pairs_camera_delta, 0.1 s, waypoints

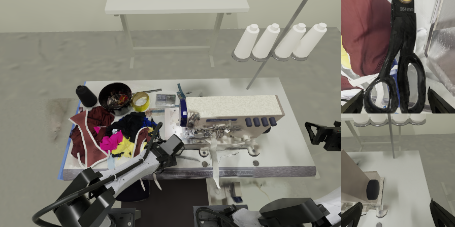R 488 37 552, -2 -48 87, 100 0 2, 92. L -48 213 780, -5 28 96, 98 -16 10, 88. Camera 816, 0 -47 -88

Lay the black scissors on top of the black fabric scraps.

R: position x=+0 y=+0 z=+0 | L: position x=-1 y=+2 z=+2 rotation rx=-0.2 ry=+0.5 rz=+1.2 grip=-1
